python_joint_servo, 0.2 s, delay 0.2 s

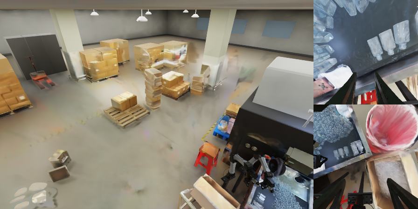R joints -13 78 99 -83 -5 -11, 280 -241 309, 47 -2 -88, -1 -100 1, 92. L joints -24 104 80 -58 -4 -15, 339 49 97, 16 0 -99, -15 -99 -2, 40. Camera 671 -1676 2077, -76 36 -54, 43 90 0
right.servo_j([-0.229, 1.358, 1.720, -1.452, -0.087, -0.201])
right.gripper.move(0.092)
left.servo_j([-0.426, 1.814, 1.402, -1.014, -0.065, -0.269])
left.gripper.move(0.040)

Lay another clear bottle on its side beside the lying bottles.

left.servo_j([-0.252, 1.841, 1.589, -1.164, 0.038, 0.268])
